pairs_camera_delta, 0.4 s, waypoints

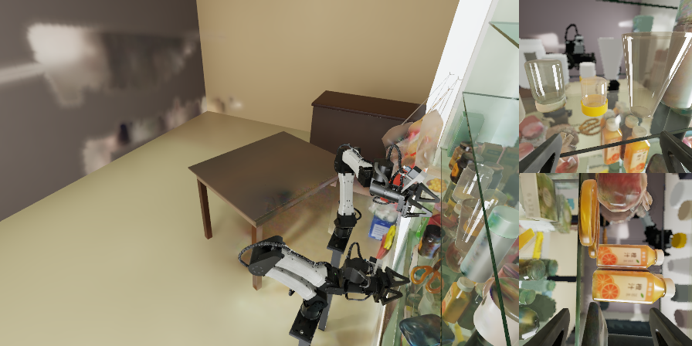R 481 385 984, 100 7 0, 6 -84 -54, 72. L 547 105 926, 76 31 -58, -66 38 -65, 92. Camera 1160, 0 -84 -54

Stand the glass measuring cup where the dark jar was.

R: position x=+21 y=-6 z=+50 rotation rx=+0.2 ry=-9.9 rz=-6.3 grip=-9 | L: position x=-7 y=+12 z=-65 rotation rx=+5.9 ry=+5.1 rz=+6.2 grip=+1
